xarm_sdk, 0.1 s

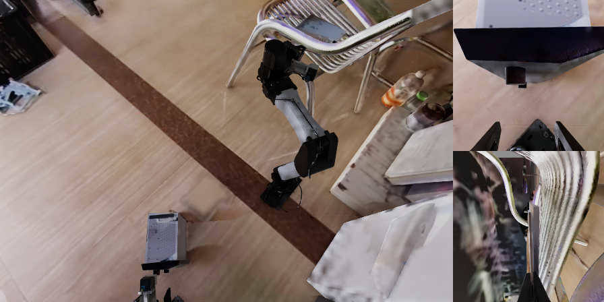R 226 -638 418, -12 -99 -1, -1 1 -100, 3. L 71 244 161, 41 -40 -82, -70 -71 1, 58. Camera -18 32 971, 29 -32 -90, -74 -67 0
right.set_servo_cartesian([226.0, -637.7, 417.7, -90.6, -0.5, 173.2])
right.set_gripper_position(31)
left.set_servo_cartesian([71.1, 243.5, 160.6, 179.6, -34.9, -44.3])
left.set_gripper_position(520)

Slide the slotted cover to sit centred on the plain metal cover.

right.set_servo_cartesian([229.1, -651.4, 416.6, -90.4, -0.9, 174.5])
right.set_gripper_position(0)
left.set_servo_cartesian([71.0, 243.6, 160.4, 179.6, -34.8, -44.2])
left.set_gripper_position(525)
